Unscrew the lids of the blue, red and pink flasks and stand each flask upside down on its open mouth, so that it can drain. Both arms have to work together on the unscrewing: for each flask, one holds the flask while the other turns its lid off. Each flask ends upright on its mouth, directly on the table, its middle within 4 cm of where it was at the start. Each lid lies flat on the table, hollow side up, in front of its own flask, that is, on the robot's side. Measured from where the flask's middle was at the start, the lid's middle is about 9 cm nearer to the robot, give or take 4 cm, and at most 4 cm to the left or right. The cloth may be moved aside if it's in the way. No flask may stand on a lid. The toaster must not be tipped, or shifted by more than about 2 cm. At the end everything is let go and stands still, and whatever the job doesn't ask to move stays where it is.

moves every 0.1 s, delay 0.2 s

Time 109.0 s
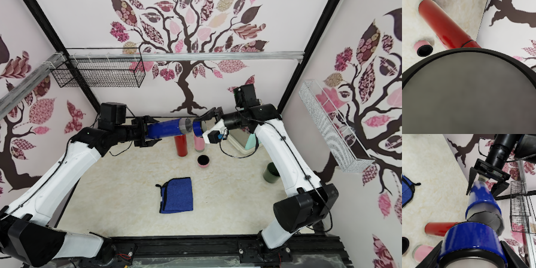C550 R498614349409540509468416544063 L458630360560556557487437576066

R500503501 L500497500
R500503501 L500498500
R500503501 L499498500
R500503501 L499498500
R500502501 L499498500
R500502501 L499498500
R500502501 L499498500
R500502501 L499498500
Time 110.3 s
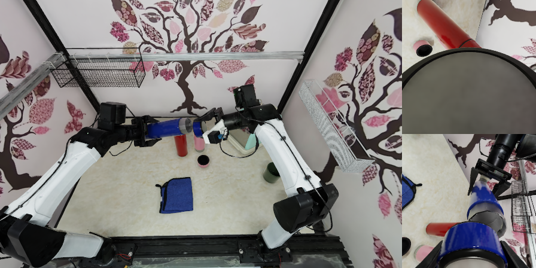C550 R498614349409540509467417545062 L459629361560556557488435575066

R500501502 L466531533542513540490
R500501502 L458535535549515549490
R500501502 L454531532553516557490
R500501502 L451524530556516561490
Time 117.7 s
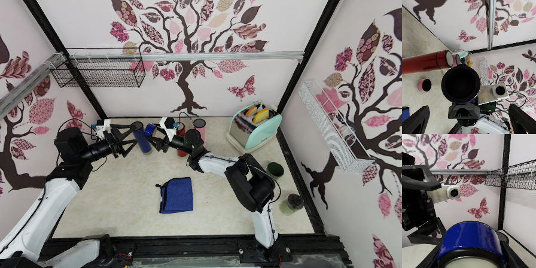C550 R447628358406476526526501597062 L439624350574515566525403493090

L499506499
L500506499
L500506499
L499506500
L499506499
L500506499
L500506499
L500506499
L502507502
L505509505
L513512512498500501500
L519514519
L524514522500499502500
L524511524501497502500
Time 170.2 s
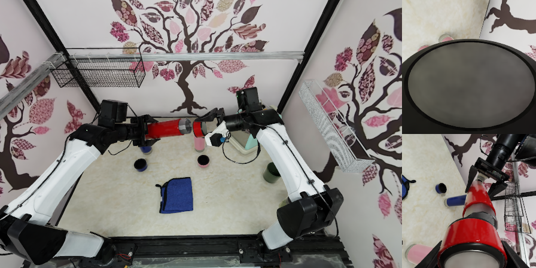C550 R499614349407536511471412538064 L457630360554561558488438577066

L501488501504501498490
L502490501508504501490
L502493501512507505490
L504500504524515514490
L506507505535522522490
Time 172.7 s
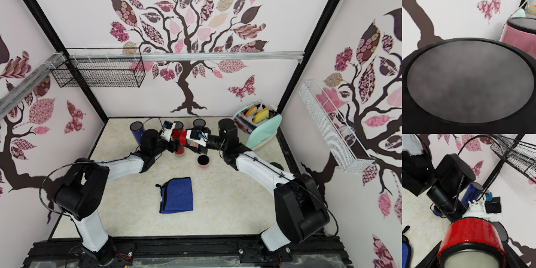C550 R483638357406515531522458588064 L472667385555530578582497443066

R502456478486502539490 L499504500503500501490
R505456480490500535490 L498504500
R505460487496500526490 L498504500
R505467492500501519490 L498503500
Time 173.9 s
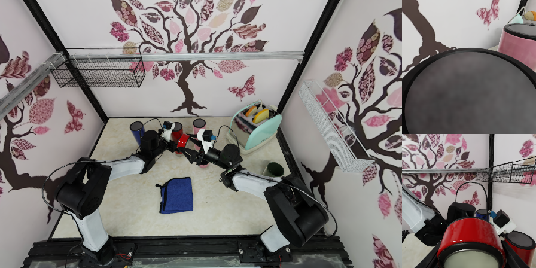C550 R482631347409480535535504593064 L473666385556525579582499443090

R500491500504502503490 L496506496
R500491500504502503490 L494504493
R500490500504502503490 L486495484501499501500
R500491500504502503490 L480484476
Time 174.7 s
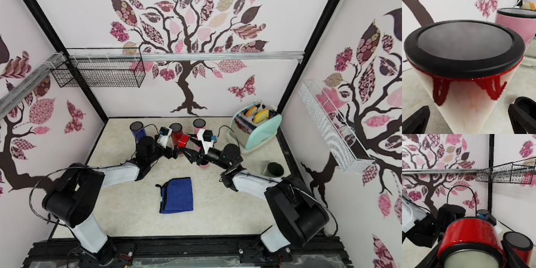C550 R482630347409480535535504593064 L468667376555528578582498443090

R500491500504502503490 L489462447488502479500
R500491500504502503490 L492461437479503470500
R500491500504502503490 L497457428466504459500
R500491500504502503490 L502457424455505451500
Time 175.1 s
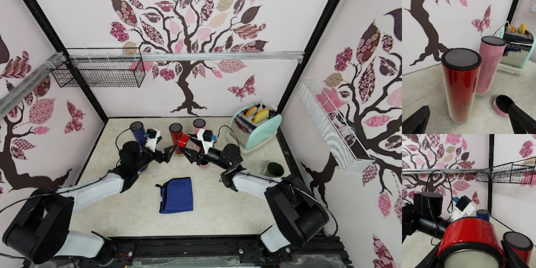C550 R482630347409480535535504593064 L463653363559520578581488442090

R500491500504502503490 L509460435446507449500
R500492500504501503490 L515468446440509450500
R501494500503501502490 L521477469442509458500
R500497501 L523477484449507465500
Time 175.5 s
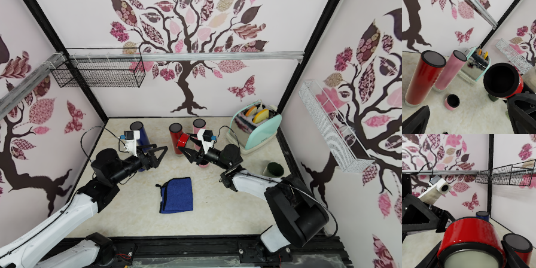C550 R482629346409478536536503593064 L462634342570512570560437451090

L523483497463505476500
L523489505474503484500
L517496506484502491500
L511496504491501495500
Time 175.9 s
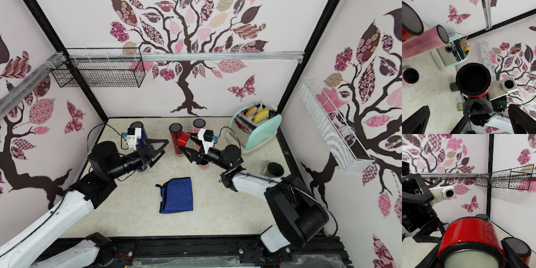C550 R483628346410476536537501593064 L470627338579515559531407482090

L504492501496500497500
L502489499
L501489499
L500491499
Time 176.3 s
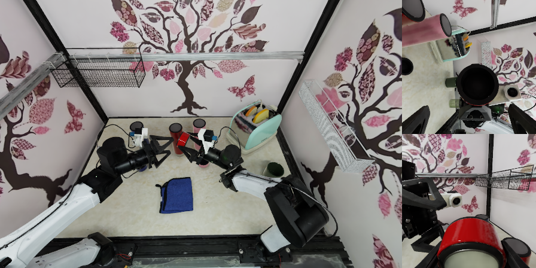C550 R483628346410475536537501593064 L473629340581518556527404493090

L500491499
L500491499
L500491499
L500491499
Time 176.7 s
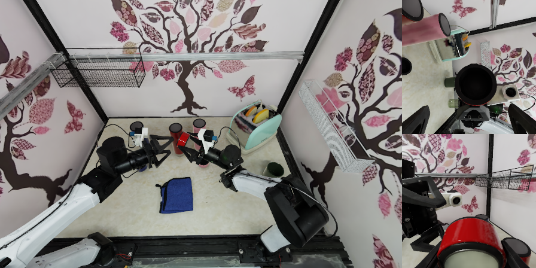C550 R483628346410475536537501593064 L473628340581518556526404493090

L500491499
L500492499
L499496499
L499498499
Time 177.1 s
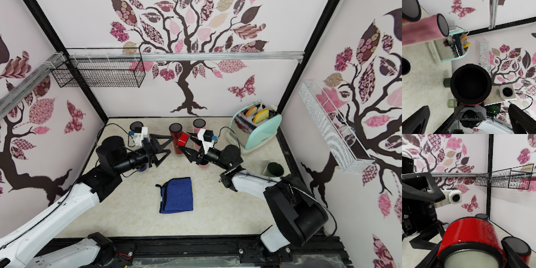C550 R482628347410476536537501593064 L473627340581517556525404493090

hold
L499498499
L499498500
L499497500
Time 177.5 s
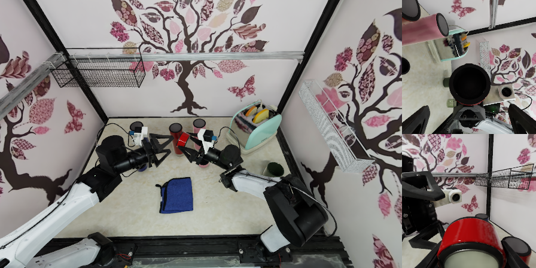C550 R482628347410476536537501593064 L474627340581517556525404493090

L499497500
L499497500
L499498499
L499498499
hold
hold
L499498500
hold
L499498499
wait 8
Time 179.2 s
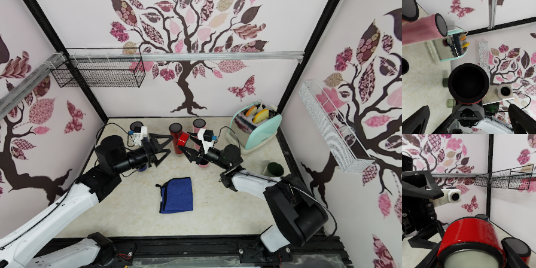C550 R482628347410476536537501593063 L473626340581517556525403493090

hold
L503502503
L506502506
L516504512
L525505518501499501500
L530506522
L530505523502497500500
L523501520503497499500
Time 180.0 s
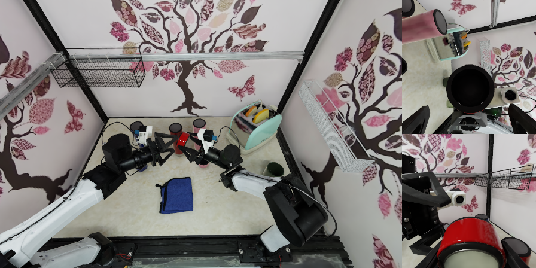C550 R482628347410476536537501593063 L478628342581519555526404494090

L518499516503497499500
L510497511503498499500
L506496508503498499500
L503497506
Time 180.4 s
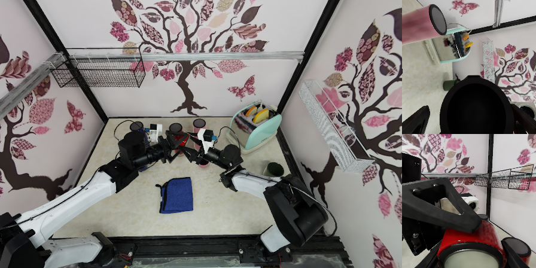C550 R482628347410476536537501593063 L486630346580520556528404494090

L503499505
L503499505501500499460
L504499504501500499460
L504500504501500499460
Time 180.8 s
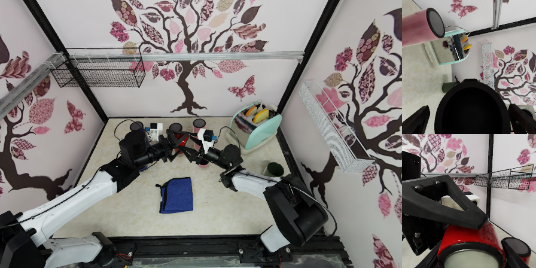C550 R482628347410476536537501593063 L486629347580519558528404493081

L503501504501500500460
L503501504501500500460
L503501504501500500460
L503501504
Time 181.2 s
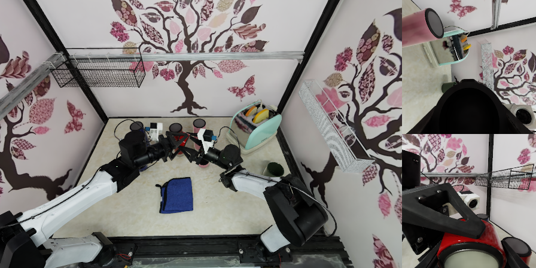C550 R482628347410476536537501593063 L486629347580518558527404493064

L503501504
L503501504
L503501504
L502501503
R499499498 L501501502
R498500497
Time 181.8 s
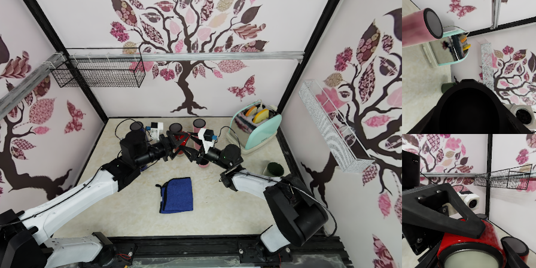C550 R483628347410476537538501593063 L486629348580518557527404492064

R498499497
R498500497
R498500497
R498500496
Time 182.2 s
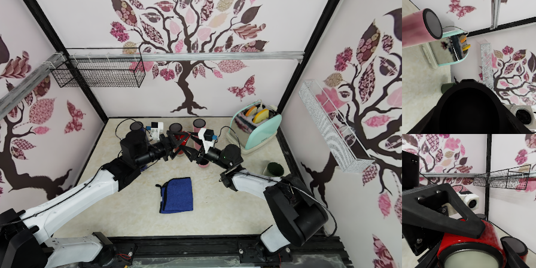C550 R483628348410476537538501592063 L487629348580517557527404492064

R498500496
R498500496
R498500496500498500529
R498500496500498500529
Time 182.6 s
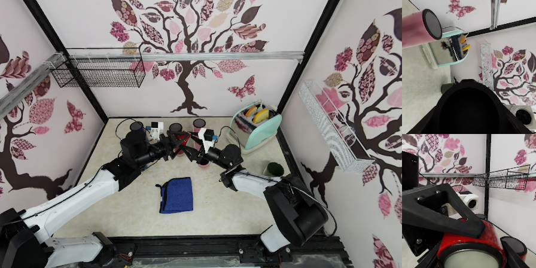C550 R483628348411476538539501592063 L487629348580517557527404492064

R498500496500498500525
L499497497
L499495496
R501502500 L499496496
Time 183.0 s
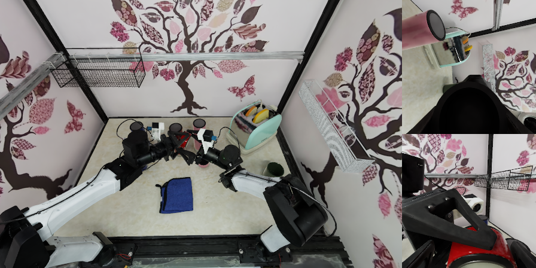C550 R482628347410475536537501593091 L487631349579519558528404493064

R503502500 L499495496
R504502500 L499495496
R514505497 L499495496
R524507493 L499495496
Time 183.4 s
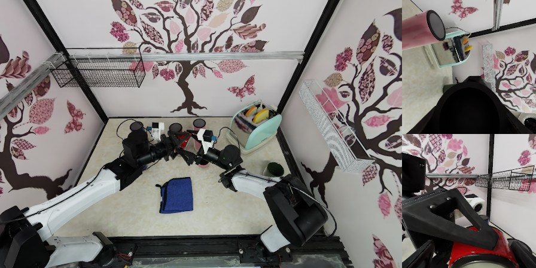C550 R482628346410475535536501593091 L487631349579519558528404493064

R534511488 L499497497
R539509484 L499499498501500500490
R530504483 L498513505505498507490
R521502485 L497526511508495513490
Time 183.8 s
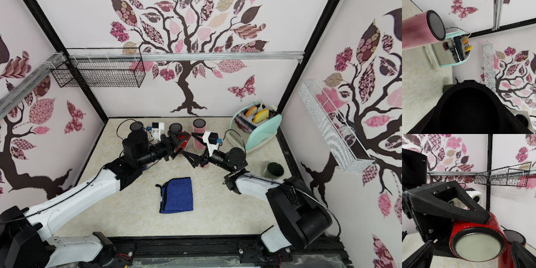C550 R488631345410476536537502593091 L487631349579519558528404493064

R511500489 L494553519513492526490
R507501493 L491578526516490537490
R506502496 L483596526518490549490
R505502497 L476599524520491556490
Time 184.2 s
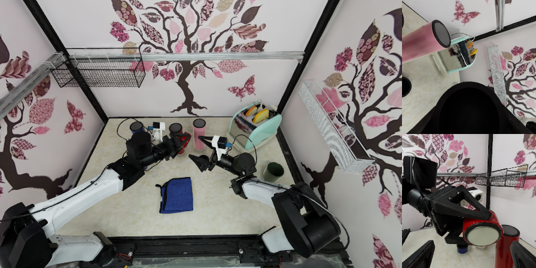C550 R494631342410475535536501593091 L487634351576521562537408486064

R505503498 L469592518521494559490
R505503498 L464585514520497561490
R505503498 L464574509517500556490
R505503498 L465564505513501550490
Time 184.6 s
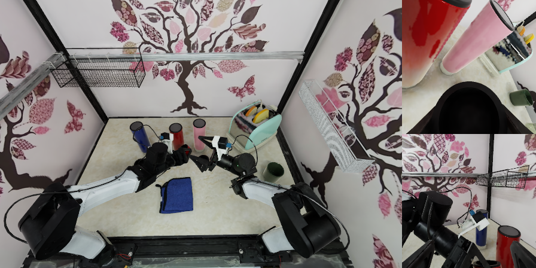C550 R494631341410475534535501594091 L482667358551547572582447477064

R505503498 L473551503510501536490
R505503498 L480542502507501525490
R504502499 L486536501504500515490
R502502500 L491531500503499508490
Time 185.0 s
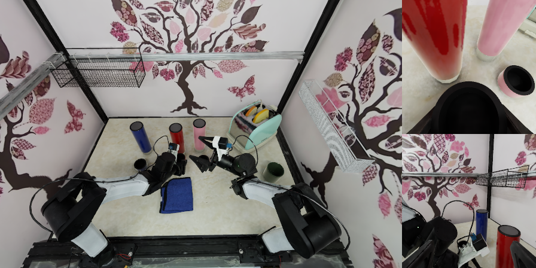C550 R495631341410475535536501593091 L474687359529557577595491471064

R501502500 L493526499502499504490
R500502500 L495523498
R500502500 L495518498
L495514498
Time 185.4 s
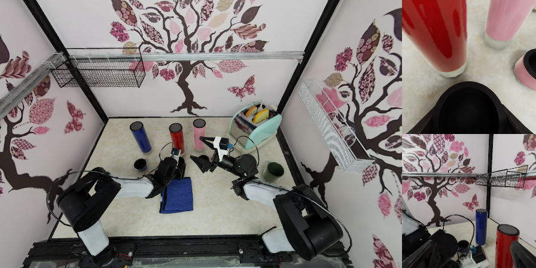C550 R495631341410475535536501593091 L472695359524557578595501470064

L494512497
L494511496
L493511496498498501528
L493512495498498502528
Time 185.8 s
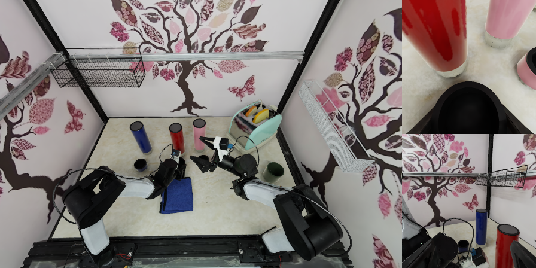C550 R495631341410475535536501593091 L472697360525555580595501470064

L493513495497498502524
L493514495497499502500
L493514494497499502500
L493514494497499502500
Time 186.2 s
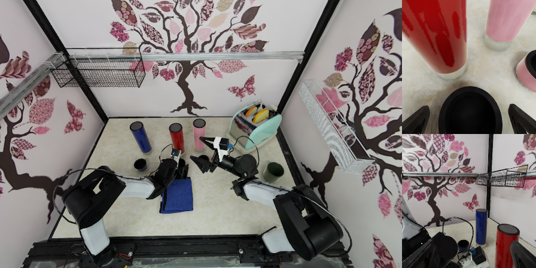C550 R495631340410475535536501593091 L473696360525554580595501470090

L492515494496499503500
L492516493496499503500
L492512492496499503500
L492507490496499503500
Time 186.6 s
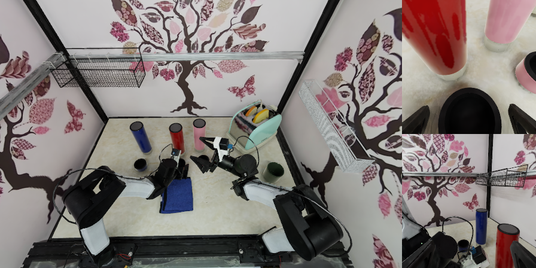C550 R495632340410475535536501593091 L473695361525554581595501470090

L490493483496499503500
L488479477496499503500
L486468473497498502500
L485467473497498502500
L483485475494497503500
L482501478492497505500
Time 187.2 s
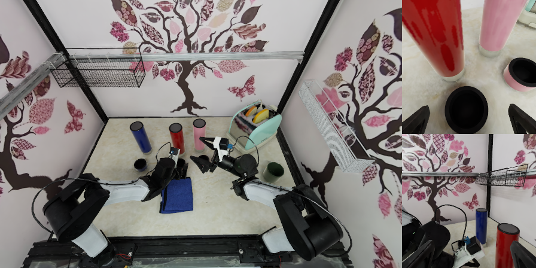C550 R495632341410475535536502593091 L473684356527551581595500468090

L483514483491497505500
L485518487492497505500
L488516489494497504500
L489513491495498503500
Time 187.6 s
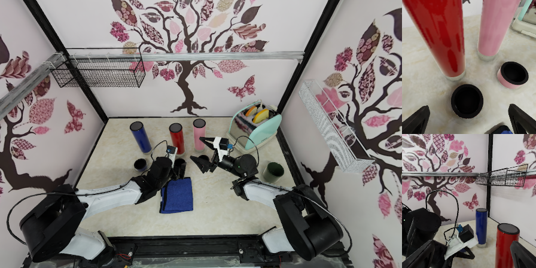C550 R495632341410475535536502593091 L471678353526552581595501469090

L490511492496498502500
L490511493496498502500
L491510493496498501500
L491509493496498501500
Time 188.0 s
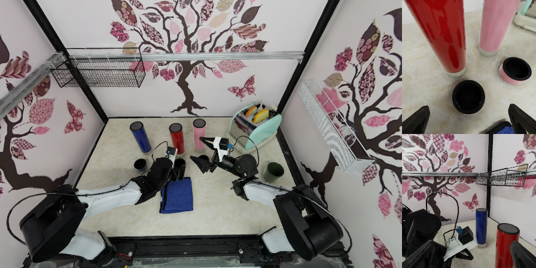C550 R495632341410475535536502593091 L471679352525554580595502469090

L491509493496498501500
L491509493496498501500
L491509493496498501500
L491509493496498501500
L492508495497498501500
L495505497
L498503499
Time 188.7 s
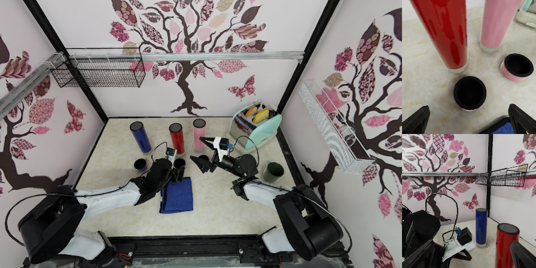C550 R495632341410475535536502593091 L469681350524556579595502469090

hold
hold
L498501500
L498501500
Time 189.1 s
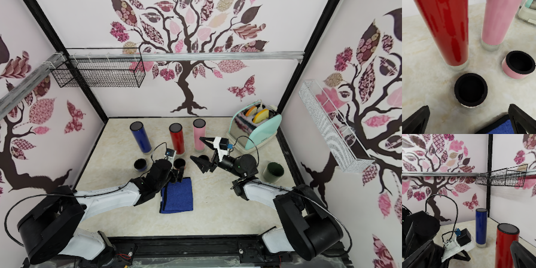C550 R495632341410475535536502593091 L469682350524557579595502470090

L498501500
hold
hold
hold
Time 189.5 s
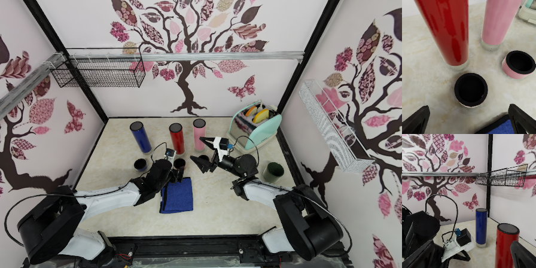C550 R495632341410475535536502593091 L469682350524557579595502470090

hold
hold
hold
hold
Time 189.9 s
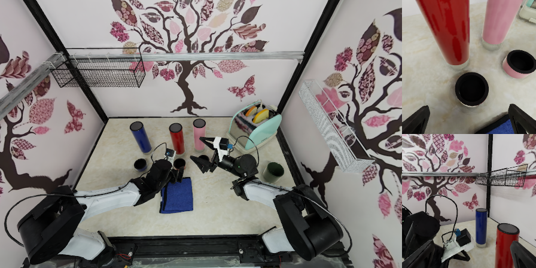C550 R495632341410475535536502593091 L468682350523557579595502470090

hold
hold
hold
hold
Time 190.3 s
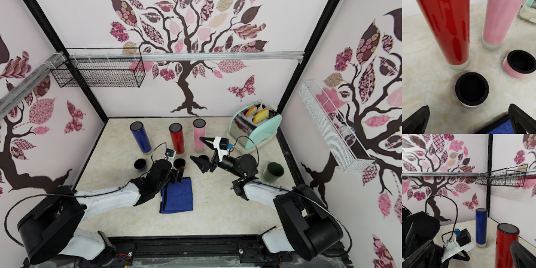C550 R495632341410475535536502593091 L468682350523557579596502470090

done
